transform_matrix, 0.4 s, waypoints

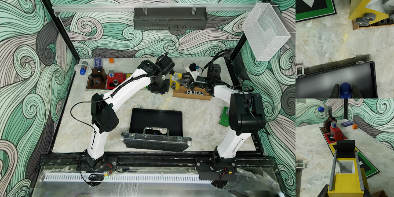R 436 -141 169, 38 89 -24, 92 -40 -1, 34. L 337 -32 186, 24 -23 -94, -23 -96 17, 15. Camera -136 26 888, 52 2 -85, 1 -100 -2
right matrix: 0.106 0.918 0.382 0.436 0.216 -0.396 0.893 -0.141 0.971 -0.012 -0.240 0.169; gripper: 0.034
left matrix: 0.942 -0.234 0.239 0.337 -0.179 -0.957 -0.229 -0.032 0.283 0.173 -0.944 0.186; gripper: 0.015

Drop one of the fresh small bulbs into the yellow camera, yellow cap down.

right matrix: 0.102 0.921 0.377 0.436 0.222 -0.391 0.893 -0.140 0.970 -0.008 -0.244 0.170; gripper: 0.018
left matrix: 0.577 -0.358 0.735 0.429 -0.106 -0.924 -0.367 -0.066 0.810 0.134 -0.571 0.286; gripper: 0.000
